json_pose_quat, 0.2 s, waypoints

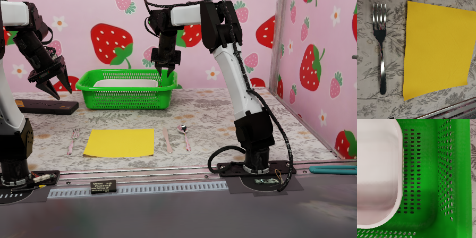R 490 -95 141, 49 5 -87, -10 -99 -11, 24. L 208 213 168, 12 -44 -89, 0 -90 44, 39. Camera -891 -11 514, 92 -9 -37, -10 -100 0
{"right": {"position": [0.490, -0.095, 0.141], "rotation": [0.041, -0.966, 0.064, -0.249], "gripper": 0.024}, "left": {"position": [0.208, 0.213, 0.168], "rotation": [0.227, 0.972, 0.016, 0.060], "gripper": 0.039}}

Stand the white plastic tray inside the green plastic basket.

{"right": {"position": [0.479, -0.091, 0.177], "rotation": [0.059, -0.953, 0.088, -0.284]}, "left": {"position": [0.207, 0.213, 0.168], "rotation": [0.227, 0.972, 0.016, 0.063]}}
